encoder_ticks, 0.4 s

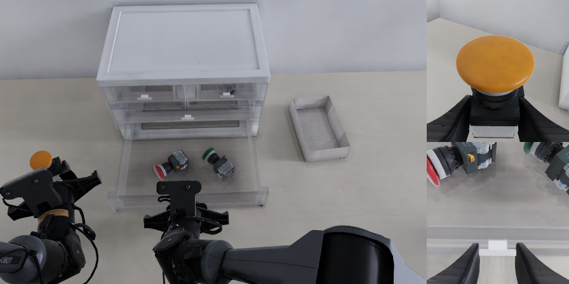R joints 63 128 -80 -60 48 113, 289 78 37, 68 -1 -73, 1 -100 2, 29. L joints -17 97 -13 -39 -63 2, 331 340 130, 88 36 -31, 40 -91 8, 36. Camera 12 32 697, 56 -1 -83, -2 -100 0
2762,3502,1141,1360,2589,3328,29,1849,3152,1902,1608,1330,2076,36

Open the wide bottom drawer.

2773,3497,1144,1368,2600,3326,22,1849,3152,1902,1608,1330,2076,29
